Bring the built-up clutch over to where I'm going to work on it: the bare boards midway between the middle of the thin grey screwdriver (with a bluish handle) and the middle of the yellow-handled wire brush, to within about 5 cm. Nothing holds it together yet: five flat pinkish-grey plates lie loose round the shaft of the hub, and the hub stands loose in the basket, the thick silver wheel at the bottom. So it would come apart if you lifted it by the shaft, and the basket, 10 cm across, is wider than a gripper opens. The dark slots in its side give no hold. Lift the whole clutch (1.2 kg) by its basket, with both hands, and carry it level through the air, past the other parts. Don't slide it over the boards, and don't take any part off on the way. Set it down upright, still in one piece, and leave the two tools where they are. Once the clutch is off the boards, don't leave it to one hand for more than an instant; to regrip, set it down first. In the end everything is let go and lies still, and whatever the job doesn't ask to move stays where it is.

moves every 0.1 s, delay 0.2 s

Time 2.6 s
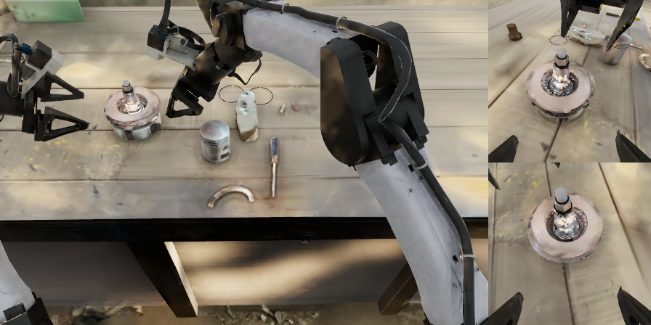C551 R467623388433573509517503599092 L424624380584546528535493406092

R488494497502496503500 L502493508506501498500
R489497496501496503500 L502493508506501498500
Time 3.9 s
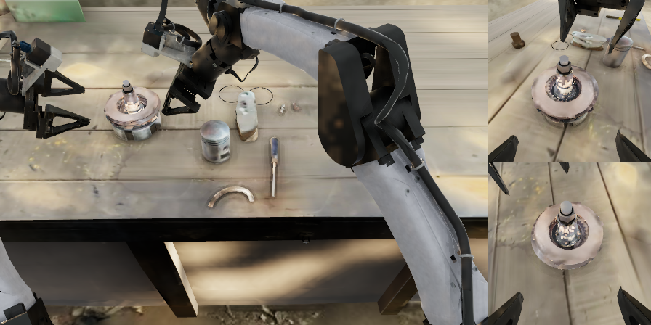C551 R465622388431572509514501599092 L425622381585544529534498406092

R494498498
R494498498
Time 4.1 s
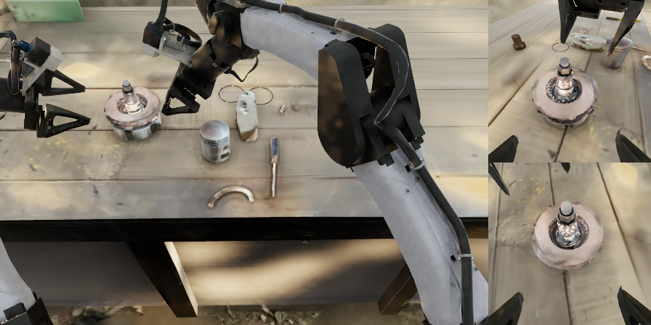C551 R465622388431572509514501599092 L425622382585543530534498406092

R494498498
R494498498
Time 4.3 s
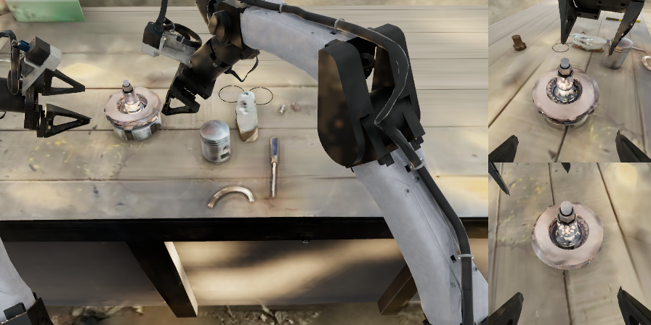C551 R465622388431572509514501599092 L425622382585543530534499406092

R494498498
R496498498
R498498499
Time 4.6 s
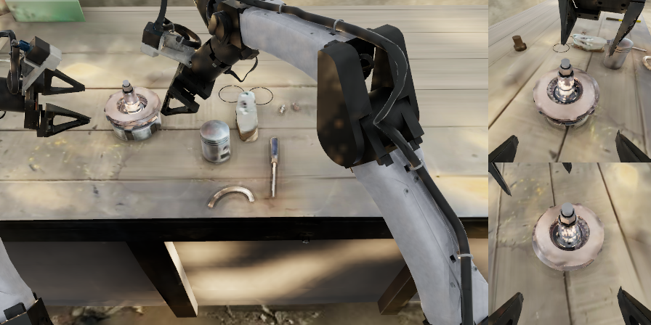C551 R464622388430571508513502599092 L425622382585543530534499406092

R499498500
hold
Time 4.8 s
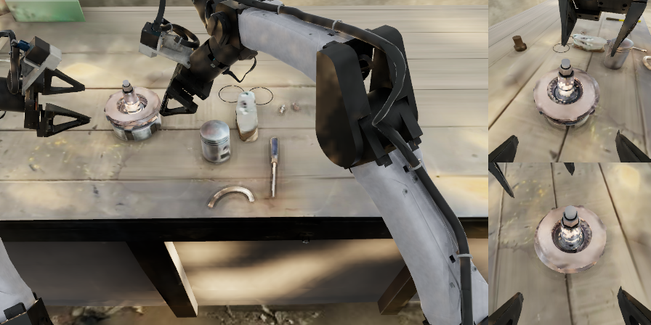C551 R463622388430571508513502599092 L425622382585543530534499406092

R496504503 L501507502500501501500
R493510505502501501500 L502514504501502501500
R490520504 L507524506500503501500
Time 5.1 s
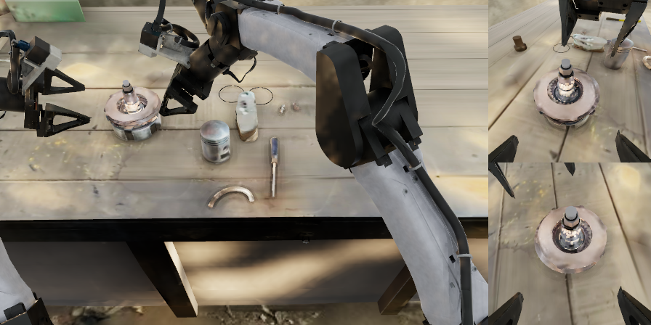C551 R463622388430571508513502599092 L425622382585543530534499406092

R489529502 L510530507500504501500
R490543496495501497500 L514531508500504501500
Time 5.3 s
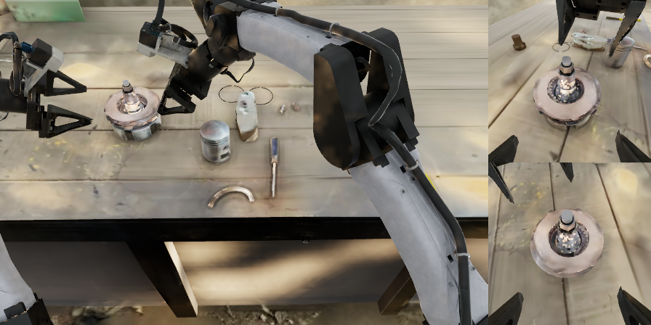C551 R461622389428569510512499599092 L426624383586543529533499406092

R490552494493501496500 L515529509500504501500
R488543498495502502500 L518525507499504501500
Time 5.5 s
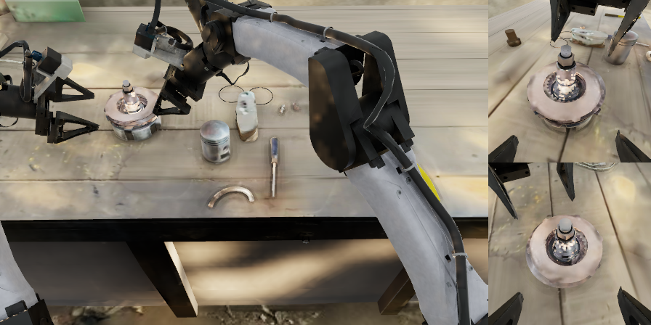C551 R459625390428568510511498599092 L428629384586543527530498405092

R485527503500502508500 L520523505498503500500
R487515501499502511500 L520516503497502500500
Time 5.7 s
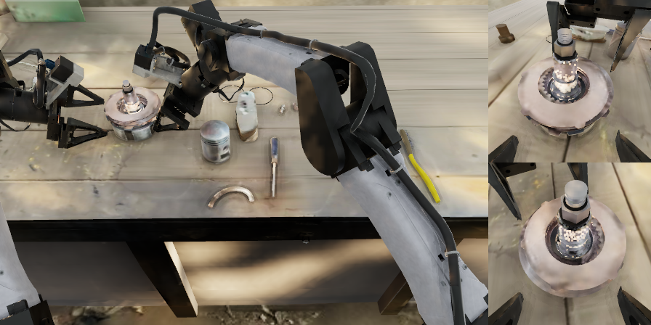C551 R457634388429570507511501599092 L431634385587543524528498404092

R489517495496501510500 L519510501496501500500
R491514493495501509500 L515507499495500499500
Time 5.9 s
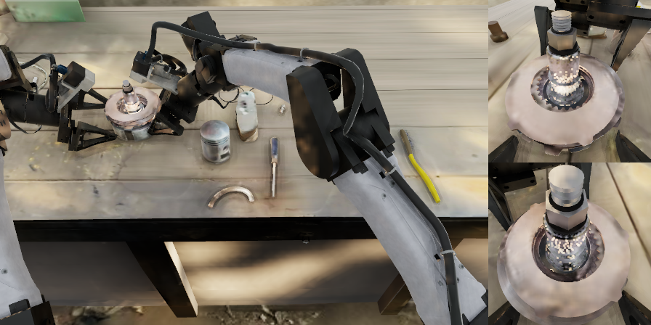C551 R454637391424565510511497599092 L434637386587543522525500403092

R492513494495501507500 L512503498495500499500
R491510490494500504500 L511501498496500498500
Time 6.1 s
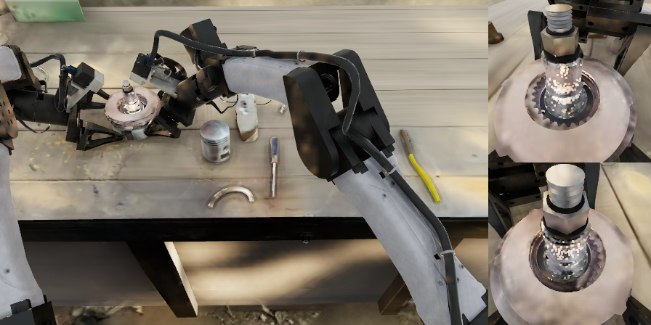C551 R452638391420559510511497599092 L437639387588543521523500403092

R490507487495499502500 L514500497497501497500
R486503482496497505500 L519499497498502493500
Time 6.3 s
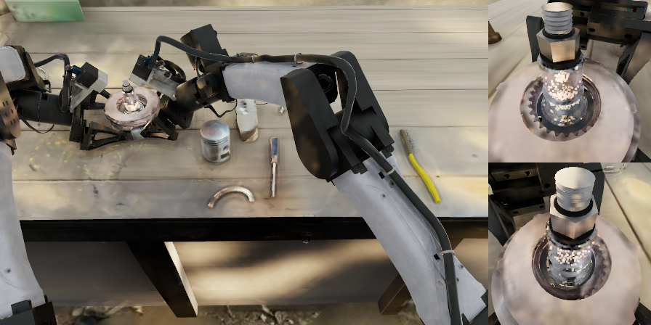C551 R450638390417556509510498599092 L438639388588543521523499403092

R481500477497494507500 L524498497499503489500
R480498473496493508500 L526497498500503487500
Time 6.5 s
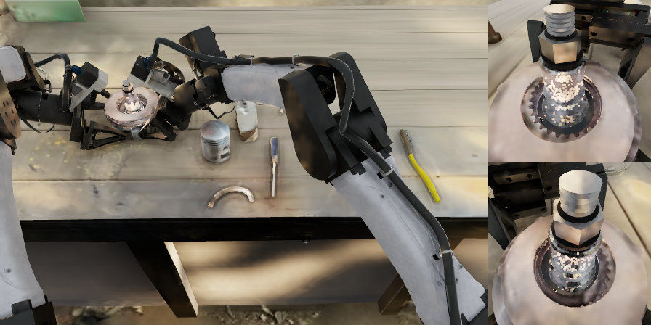C551 R449638390417554509510499599092 L438639388588543521524499403092

R477496470496492508500 L529497498501503485500
R476495469496492507494 L530497497500504487494
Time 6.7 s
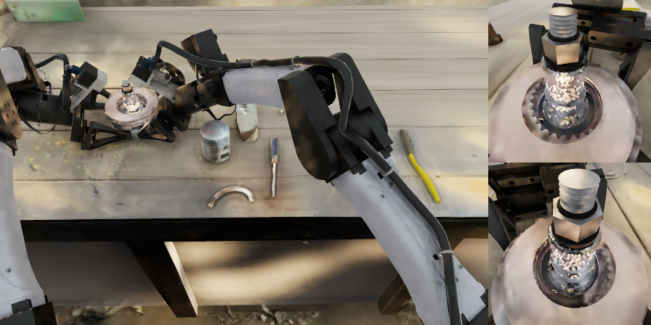C551 R449638390415551509510499600092 L438639388589540521524498403092

R474494467496492506494 L531496497500504488494
R475494467496492505494 L531496497500504491494
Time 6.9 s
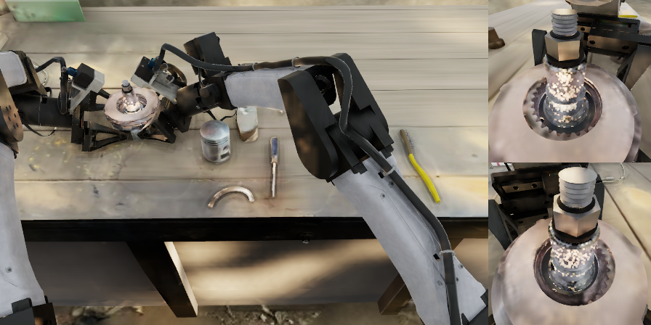C551 R448638390413548508509500600092 L438639388591536522524498403092

R475494467496492503504 L531496497499504493504
R475494467496492503500 L531496497499505493500
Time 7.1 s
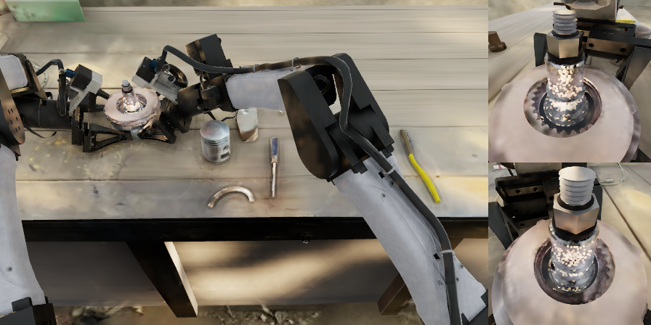C551 R448639390412547508509500600092 L438639388592533522524498403092

R475494467497492503500 L531496497499505493500
R475494467496492503500 L531496497499505494500
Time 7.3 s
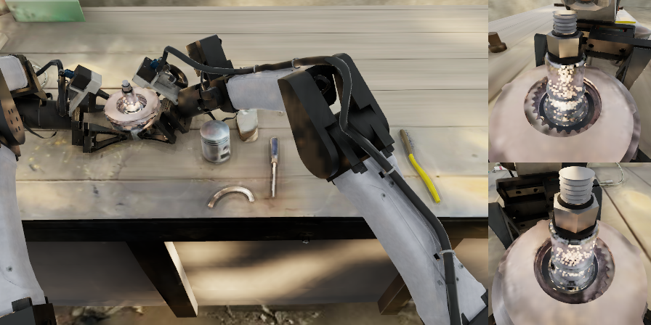C551 R448639390412546508509500600092 L438639388592532523524498403092

R475494467496492502500 L531496497499505495500
R475494467496492502500 L531496497499505495500
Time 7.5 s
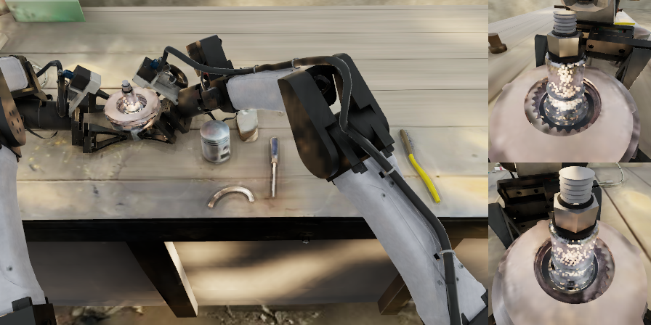C551 R448639390412546508509500600092 L438639388592531523524498403092

R475494468497492502500 L531496497499505495500
R469477470500492504500 L530483500502504494500
R463461472503491506500 L530471503505504494500
R461429473507490506500 L531462505505503498500
R459398475512490507500 L532453508505502503500
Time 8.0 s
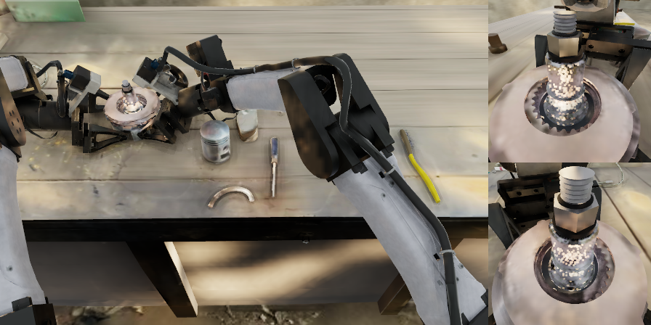C551 R448639390412546508509500600092 L438639388592531523524498403092

R462397474511490509500 L533446506504502502500
R464396473510489512500 L533440503503503498500
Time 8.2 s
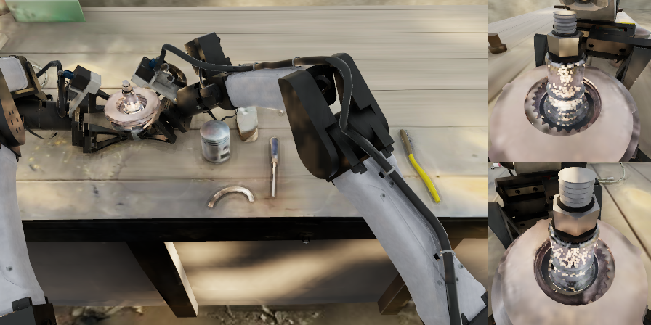C551 R449638390414550508509500600092 L439639388592532523525498403092

R469390470509488515500 L535430501504503493504
R473384471510488516500 L537421502507502491500
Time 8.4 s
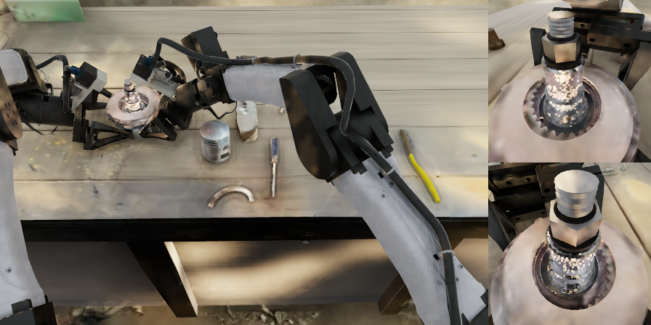C551 R450638390417555509511501599092 L439638388589539522524499403091

R476382471511487517500 L539417503510502490500
R480384470511487517500 L542418501510503489500
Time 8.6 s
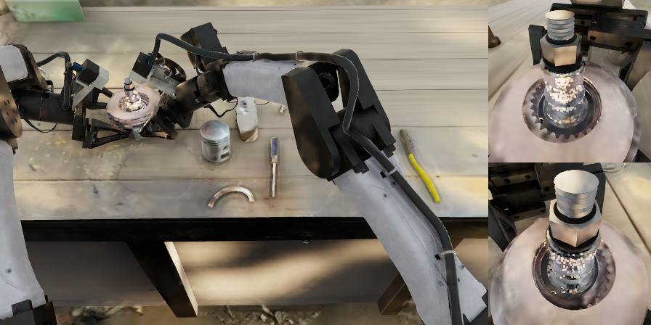C551 R450636389417556508511503599092 L440636387589541520524496403091

R478397471510487516500 L541430502509503488500
R475409470509487516500 L538442501508503488500
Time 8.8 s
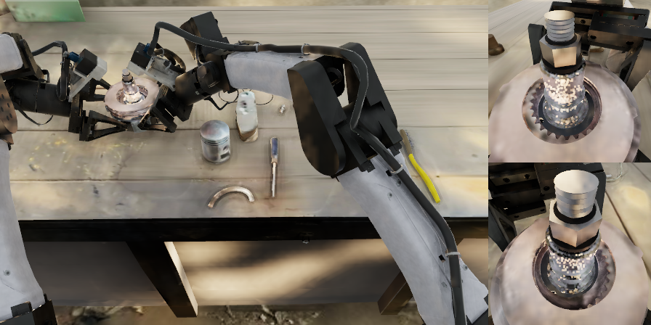C551 R451630389417555509511502599092 L441630387588542521524498403090

R472416469509487516500 L535450501507502488500
R471418469509487516500 L534452501507502488500
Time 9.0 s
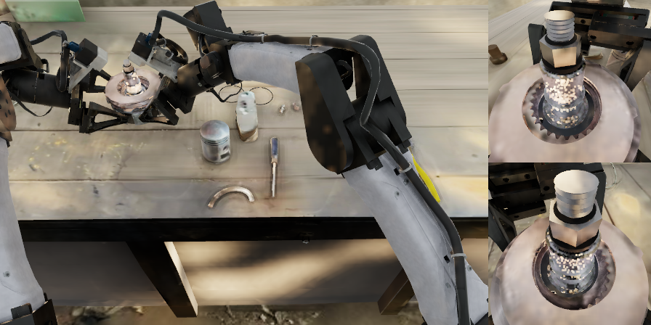C551 R452627389417555509512501599092 L442626388588542521524499403090

R470416471509487516500 L533449502508503488500
R470413472510487516500 L533446503509503488500
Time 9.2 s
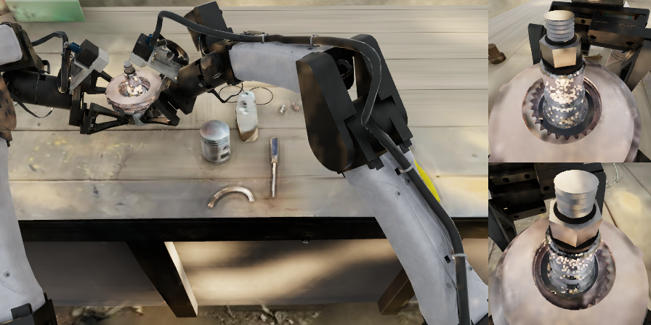C551 R453627389417556509512501599092 L442627387588542521524498403090

R469412472510487517500 L532446504509502488500
R469412472510487517500 L532446504509502488500
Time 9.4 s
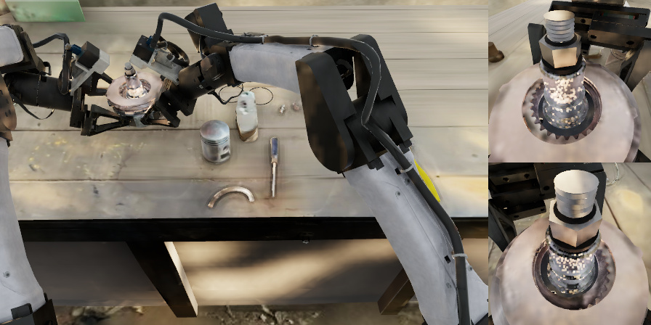C551 R453628389417556509512502599092 L442628387588542520524498403090

R474405469509488516500 L537435502510503488500
R479398467509488516500 L541424501511503488500
R493391463509488516500 L554413495511504488500
R504387460509488516500 L565406489511504486500
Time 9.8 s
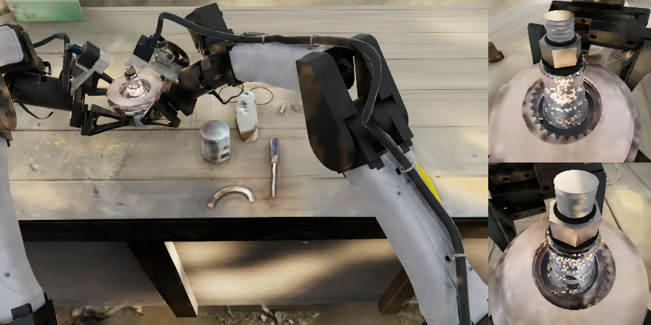C551 R453627388418556509512502599092 L443627387588543520524497403090

R520391457508488516500 L580406481510506485500
R529397454507488516500 L588409474508508484500
